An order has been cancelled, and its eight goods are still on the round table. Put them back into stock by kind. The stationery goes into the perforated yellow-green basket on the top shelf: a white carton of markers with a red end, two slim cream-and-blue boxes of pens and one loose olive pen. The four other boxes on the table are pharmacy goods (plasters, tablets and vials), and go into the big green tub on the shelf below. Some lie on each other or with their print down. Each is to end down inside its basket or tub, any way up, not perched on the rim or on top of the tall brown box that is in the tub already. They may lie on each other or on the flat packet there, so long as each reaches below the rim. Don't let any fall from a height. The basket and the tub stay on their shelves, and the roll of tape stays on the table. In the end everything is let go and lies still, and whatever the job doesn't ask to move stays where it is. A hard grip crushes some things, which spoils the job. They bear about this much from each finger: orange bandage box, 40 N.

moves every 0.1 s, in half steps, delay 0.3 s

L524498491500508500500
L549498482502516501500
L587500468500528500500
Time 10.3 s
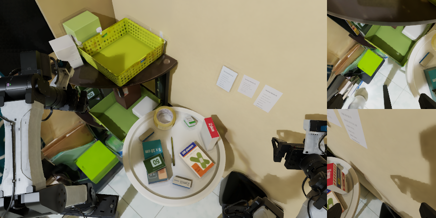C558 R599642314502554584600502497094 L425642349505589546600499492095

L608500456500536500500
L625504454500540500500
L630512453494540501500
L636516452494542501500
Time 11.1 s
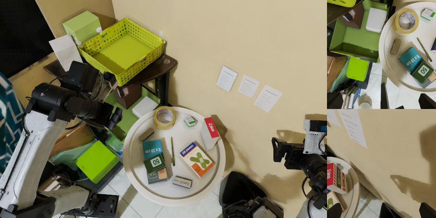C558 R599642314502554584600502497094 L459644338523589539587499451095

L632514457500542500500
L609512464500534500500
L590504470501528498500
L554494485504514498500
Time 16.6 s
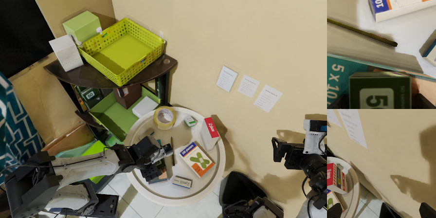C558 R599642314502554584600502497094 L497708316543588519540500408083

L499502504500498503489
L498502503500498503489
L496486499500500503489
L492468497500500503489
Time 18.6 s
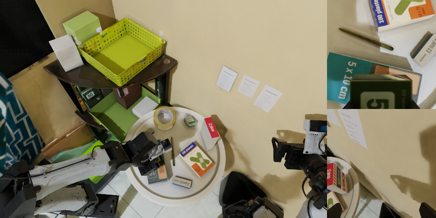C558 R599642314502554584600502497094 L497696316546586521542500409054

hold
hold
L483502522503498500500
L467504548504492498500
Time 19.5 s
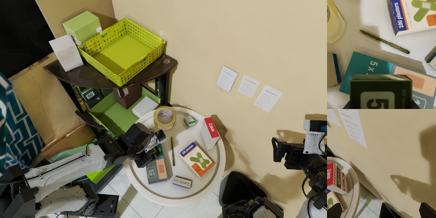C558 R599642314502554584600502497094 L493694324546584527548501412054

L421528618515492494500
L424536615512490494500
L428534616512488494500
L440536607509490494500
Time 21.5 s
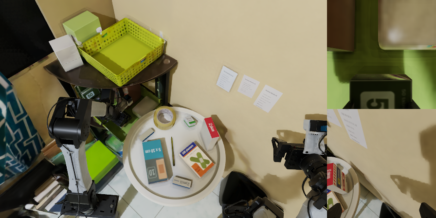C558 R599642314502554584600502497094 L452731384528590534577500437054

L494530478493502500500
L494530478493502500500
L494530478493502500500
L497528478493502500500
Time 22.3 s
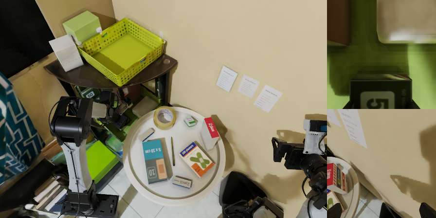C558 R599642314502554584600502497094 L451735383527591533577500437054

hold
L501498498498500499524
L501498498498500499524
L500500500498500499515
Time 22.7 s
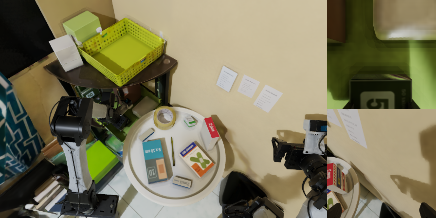C558 R599642314502554584600502497094 L451736382527591531577499436054

hold
hold
hold
L499474502503500500500
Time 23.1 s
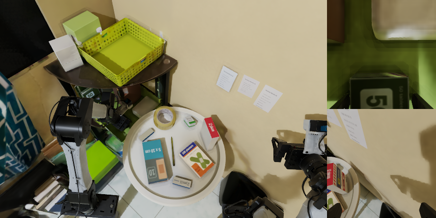C558 R599642314502554584600502497094 L451736382528591531577498436077

L494450501
L493420490508496499500
L493390482512494497500
L498382456516488495500
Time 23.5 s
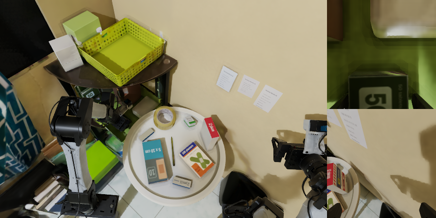C558 R599642314502554584600502497094 L451736381528591530577497436077

L500396433513484492500
L506420415506480492500
L511434418503478492500
L522442424501472496512
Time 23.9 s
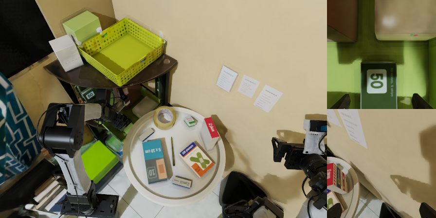C558 R599642314502554584600502497094 L450721378528589536578501438077

L528446426498468499512
L545448416497464500506
L556450409499460502500
L572454404502458501500
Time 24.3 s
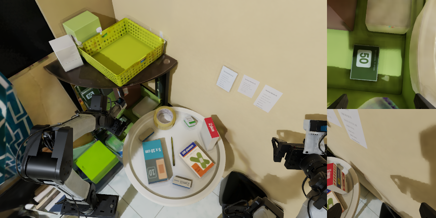C558 R599642314502554584600502497094 L452710365528587541583499445086

L578460406502458501500
L581474406502456501500
L581486406502456501500
L582490404503456500500
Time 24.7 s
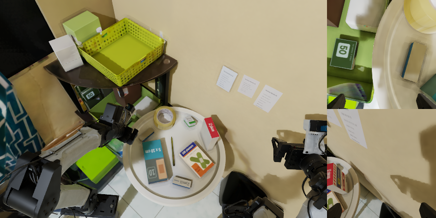C558 R599642314502554584600502497094 L466700350525586544588499452089

L586482409507456498500
L590482413510458497500
L590486413511458496500
L590494410512462497500
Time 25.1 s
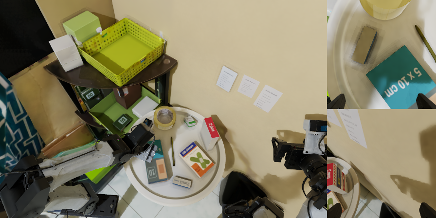C558 R599642314502554584600502497094 L485699331521588543590500457089

L590498410514464495500
L587504418514468495500
L579510424514474495500
L559514444514480495500
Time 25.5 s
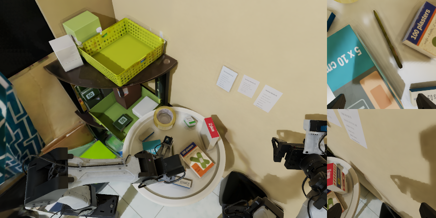C558 R599642314502554584600502497094 L505700313517588545593500464089

L544512458514486498500
L518502483514488498500
L503492500511490498500
L492488511511492498500
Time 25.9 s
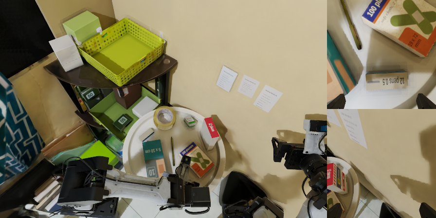C558 R599642314502554584600502497094 L520704298515587546595500469089

L492486514513494500500
L492486514513494500500
L492486514513494500500
L493488512510496500500
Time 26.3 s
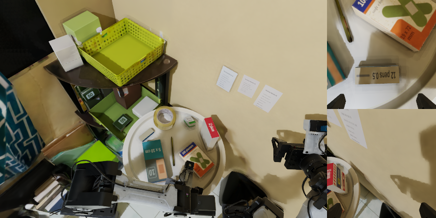C558 R599642314502554584600502497094 L522705295515587547596499471089

L497490508507498500500
L499492504
L502494501
L502496501
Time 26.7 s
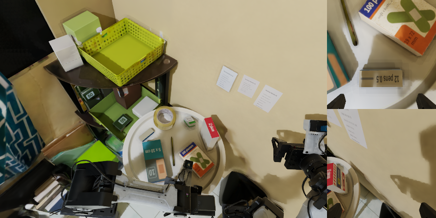C558 R599642314502554584600502497094 L521705296513585551596501473089

hold
hold
L504518501
L509538504500500497500
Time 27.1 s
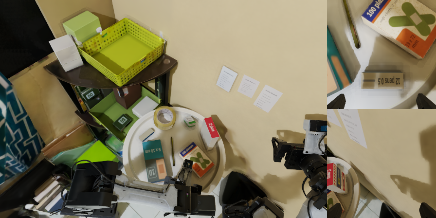C558 R599642314502554584600502497094 L521704297513584553596502474089

L511556508
L508572509
L502570511
L502558514
L500546513
L496540512
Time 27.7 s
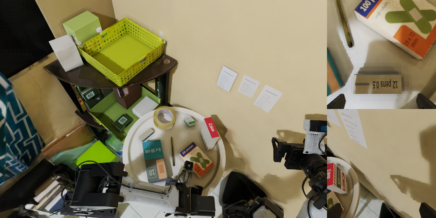C558 R599642314502554584600502497094 L523709297514584552597500474089

L492534507
L491528506
L492526504498502506494
L491524506498502506494
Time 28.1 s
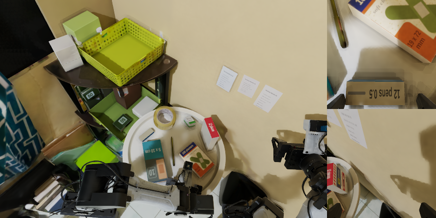C558 R599642314502554584600502497094 L523713299515584553597498475089

L491524506498502506489
L492524504498502506489
L492522501499502504489
L494514498498502503489
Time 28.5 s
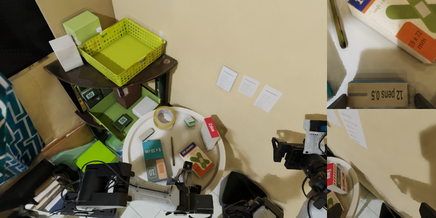C558 R599642314502554584600502497094 L523714299515584553597498475082

L492494497498502503494
L491476496499500502494
L486454495498500499494
L483430492501500496504
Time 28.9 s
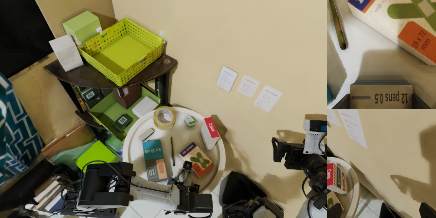C558 R599642314502554584600502497094 L523715300515584553597499474074

L482424491502500491500
L484428491502500487500
L485448494503500490500
L485462494502500494500
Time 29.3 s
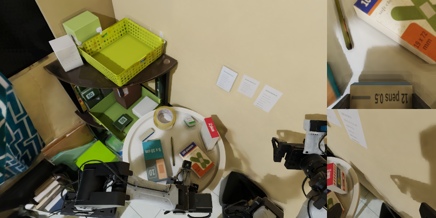C558 R599642314502554584600502497094 L521712300514584553597500474074

L492470494
L495470496502498494500
L498472496502498494500
L498472496502498494500
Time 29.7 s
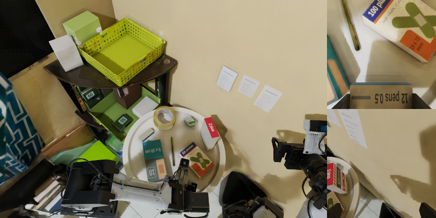C558 R599642314502554584600502497094 L520707299517583553596497473074

L500472497502498494500
L500472497503498492500
L501474498502498494500
L500482500
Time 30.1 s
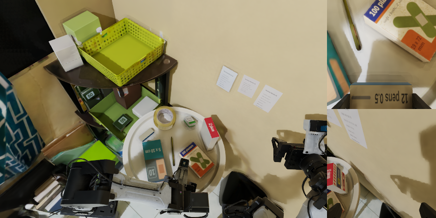C558 R599642314502554584600502497094 L519707299517583553596497473074

L500492503
L503498502
L504498501
L506498499
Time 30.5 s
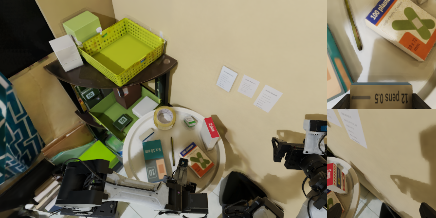C558 R599642314502554584600502497094 L519704299518583553596495474074

L506498499
L506498499
L506498499
hold
hold
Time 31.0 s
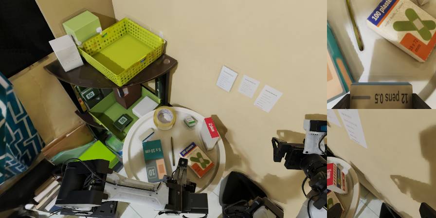C558 R599642314502554584600502497094 L519703299518582554597495474074

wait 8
L493476520504502498500
L487448538505504496500
L475412566511510496500
L466382592517514498500
L458374603519518502500
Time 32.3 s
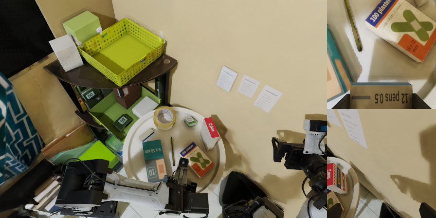C558 R599642314502554584600502497094 L519703299519582554596495474074

L453378602521522508500
L456380599521524508500
L460378597519524504500
L464376595519524502500
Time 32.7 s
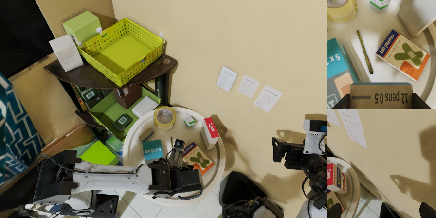C558 R599642314502554584600502497094 L515685313524578558595492471074

L467374590517524498500
L473380590516524499500
L476386589514526498500
L476384589515526496500
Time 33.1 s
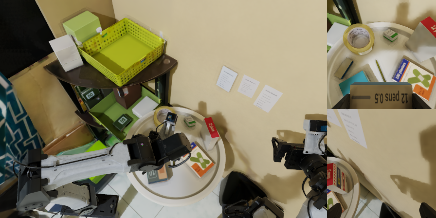C558 R599642314502554584600502497094 L507666331526572565594497466074

L474382588518526493500
L474378588519528492500
L477380590520528490500
L481386596523530490500
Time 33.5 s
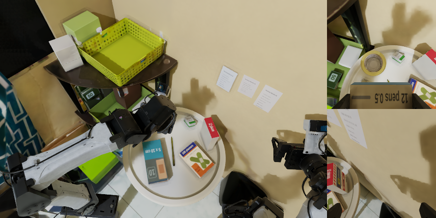C558 R599642314502554584600502497094 L501650345529567568593499462074

L481390598523530490500
L476398605524530488500
L470400610525530486500
L461418618525528486500
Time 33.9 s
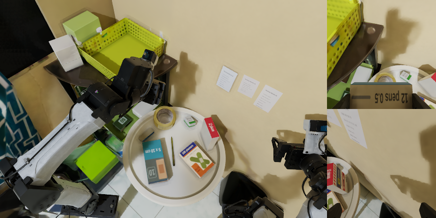C558 R599642314502554584600502497094 L492628365535558573591499458074

L455432624526526489500
L460462623520522493500
L467480618516520495500
L483512612510518497500
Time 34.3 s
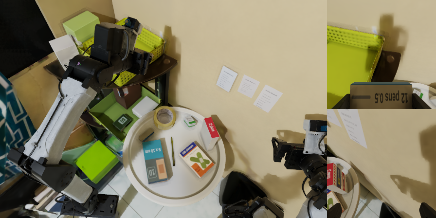C558 R599642314502554584600502497094 L481616385539550577589498455074

L492536611503516500500
L501558608500514503500
L505570606499514504500
L506578585498512503500
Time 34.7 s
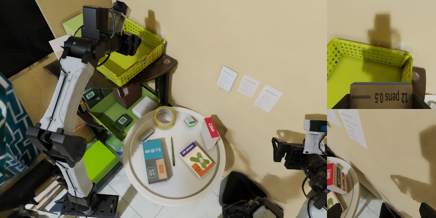C558 R599642314502554584600502497094 L473618406541549577589499454074

L505578566498510503500
L504562538499510502500
L505542524502510501500
L504532518503510500500
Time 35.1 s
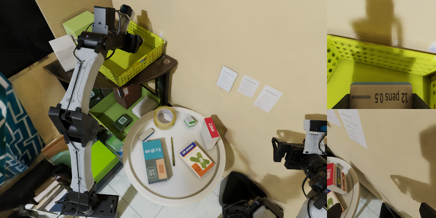C558 R599642314502554584600502497094 L472634422539556573588499453074

L504526518504508498500
L504520518505508496500
L504520518505508496500
L504512515505508496500
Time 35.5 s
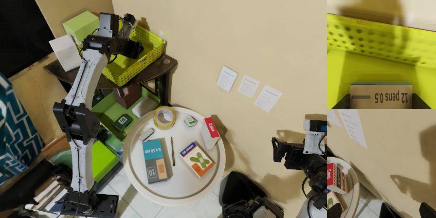C558 R599642314502554584600502497094 L472644423538562569588499452074

L503512512504506495500
L503512510502506497500
L503512510502506497500
L502512507502506497500
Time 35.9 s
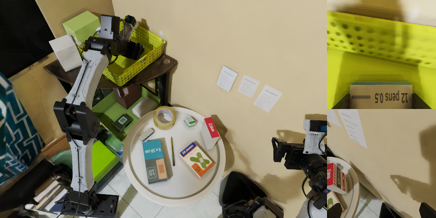C558 R599642314502554584600502497094 L472646425539561569588500452074

L502512507502506497500
L502512504500506497500
L502512501
L500512500
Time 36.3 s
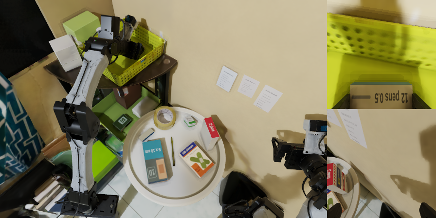C558 R599642314502554584600502497094 L472646425539560570587500451074

L502512501
L502512501
L502512501
L502512501
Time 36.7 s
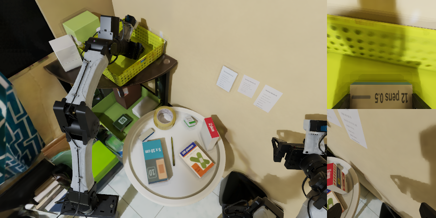C558 R599642314502554584600502497094 L472646426540559570587499450074

L502512501
L502510501
L502510501
L502510501
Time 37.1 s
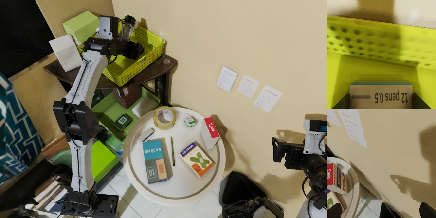C558 R599642314502554584600502497094 L472646426542559569586499449074

L502510501
L502510501
L502510501
L502510501
L500510500
L500510500
L500510500
L500508500
L500508500497500500518
L500508500497500500518
L500502497500500500512
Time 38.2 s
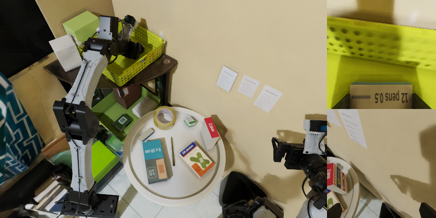C558 R599642314502554584600502497094 L472646426542559569586499449074

L498492493
L498492493
L497494490
L497468488504498498500
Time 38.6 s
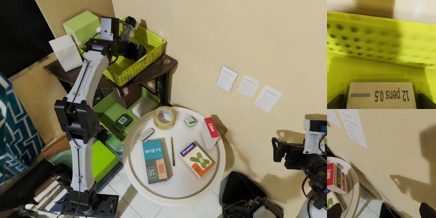C558 R599642314502554584600502497094 L473648427542559569586499448091

L496442485508498496500
L495412484516498492500
L494382481522498487500
L493346480533500482500
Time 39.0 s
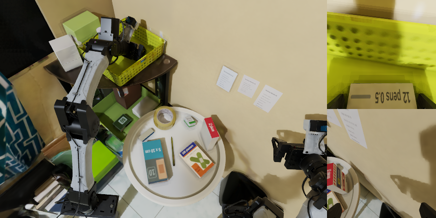C558 R599642314502554584600502497094 L473648427542559569586499448091

L491308476541502478500
L478276469552502477500
L468254459560504477500
L464274438555504484494
